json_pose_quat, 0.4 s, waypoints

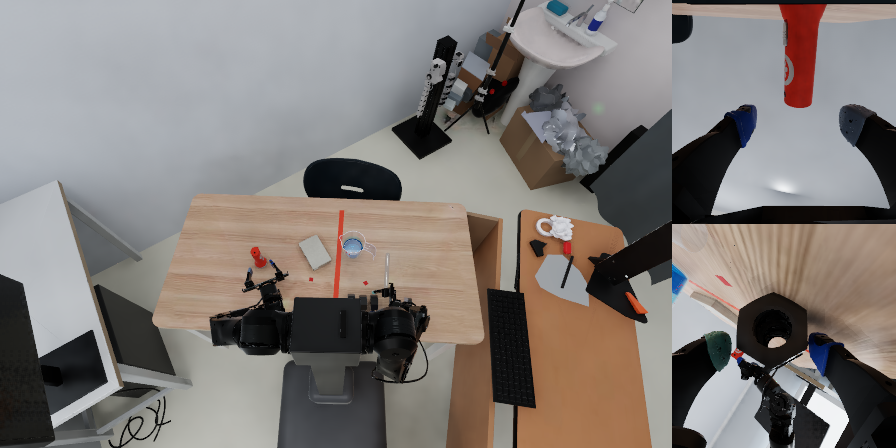R 191 -151 37, 39 68 -62, -86 2 -51, 63. L 300 265 102, 91 39 -16, -39 92 -1, 69. Camera -163 -38 1292, 47 3 -88, 2 -100 -2
{"right": {"position": [0.191, -0.151, 0.037], "rotation": [0.427, -0.695, 0.574, 0.072], "gripper": 0.063}, "left": {"position": [0.300, 0.265, 0.102], "rotation": [0.635, -0.156, 0.746, 0.128], "gripper": 0.069}}

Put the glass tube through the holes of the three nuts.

{"right": {"position": [0.176, -0.157, 0.062], "rotation": [0.403, -0.733, 0.545, 0.053], "gripper": 0.064}, "left": {"rotation": [0.635, -0.154, 0.746, 0.128], "gripper": 0.070}}
